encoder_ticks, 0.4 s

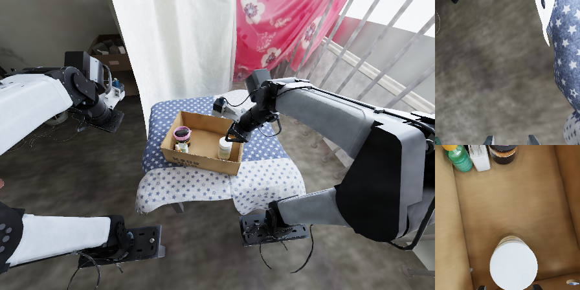R joints 9 79 59 -51 -23 -47, 280 -118 160, 23 44 -87, 87 -49 -1, 35. L joints 1 79 66 -50 -15 24, 329 281 192, 43 28 -86, -23 -89 -40, 27. Camera -65 -17 580, 59 -10 -80, -11 -99 4
2149,2943,2719,1462,1784,1508,35,2059,2947,2796,1480,1873,2317,27

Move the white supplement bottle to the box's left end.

2146,2941,2714,1468,1787,1502,35,2059,2947,2796,1480,1873,2317,27
